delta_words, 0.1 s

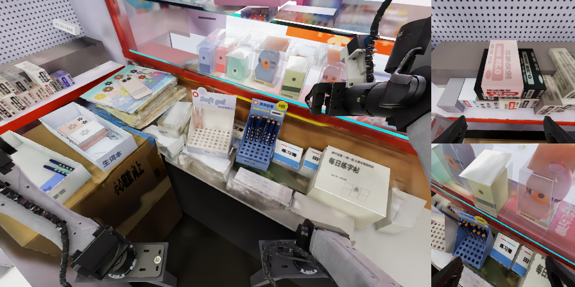R 270 258 365, -1 58 82, 100 0 2, 93. L -752 293 394, -79 40 46, 50 0 86, 85. Camera 454, 1 76 65, 100 -1 0

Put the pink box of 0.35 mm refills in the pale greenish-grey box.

R right 0 open 1 L left 15 down 16 away 7 tipnear 1 tipright 2 open 1
